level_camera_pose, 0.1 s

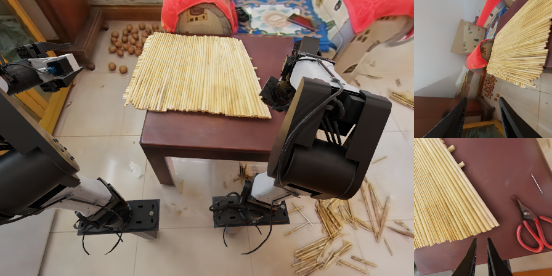R 214 524 429, -5 92 40, 85 25 -47, 18. L -324 371 434, 52 26 81, 24 87 -43, 55. Camera 620, 3 87 49, 100 -3 0
R553631357495592540585525453018 L419593358552526581524587457055

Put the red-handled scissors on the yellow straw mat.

R563636346493598516598510485018
